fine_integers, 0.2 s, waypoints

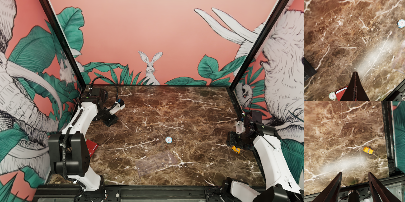R 209 -359 141, 26 -7 -96, -25 -97 1, 60. L 336 258 137, 21 -33 -92, -70 -71 9, 0. Camera -124 67 878, 64 -1 -77, 0 -100 2
20898,-35948,14118,30483,-3812,4127,6024,33572,25781,13695,26596,-10695,4793,0

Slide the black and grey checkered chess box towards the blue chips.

20895,-35957,14111,30466,-3814,4139,6004,37686,28943,15920,27893,-8798,7718,0
